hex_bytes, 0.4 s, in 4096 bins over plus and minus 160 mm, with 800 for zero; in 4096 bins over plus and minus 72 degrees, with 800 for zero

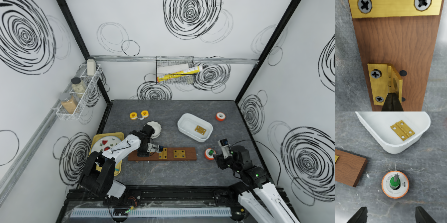R 310 758 318, -24 71 66, 94 0 33, 58. L -123 840 367, 0 99 15, -1 15 -99, 0. Camera 900, 2 77 64, 100 -2 0

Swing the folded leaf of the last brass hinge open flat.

8008008008008008005AC7FE89483C7F78027FBFEF
